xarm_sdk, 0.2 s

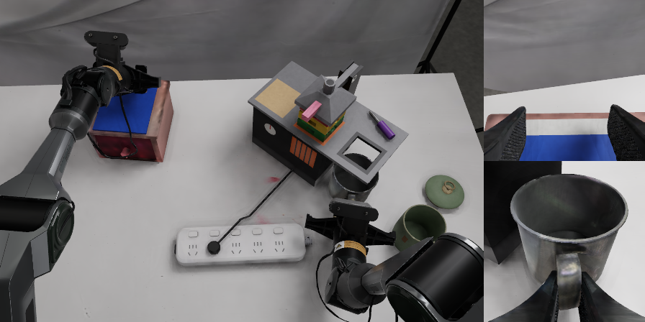R 372 -215 47, 87 -24 -44, -25 -97 3, 15. L 642 233 142, 73 -7 -67, -11 -99 -1, 60. Camera 8 6 847, 51 -1 -86, -2 -100 0
right.set_servo_cartesian([371.9, -214.8, 47.2, 175.9, -63.7, -10.7])
right.set_gripper_position(124)
left.set_servo_cartesian([642.0, 232.7, 141.7, -178.9, -47.6, -7.2])
left.set_gripper_position(514)

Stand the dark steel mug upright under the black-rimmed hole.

right.set_servo_cartesian([373.9, -213.0, 45.3, 178.0, -63.6, -12.5])
right.set_gripper_position(0)
left.set_servo_cartesian([642.0, 232.8, 141.7, -179.0, -47.6, -7.0])
left.set_gripper_position(512)
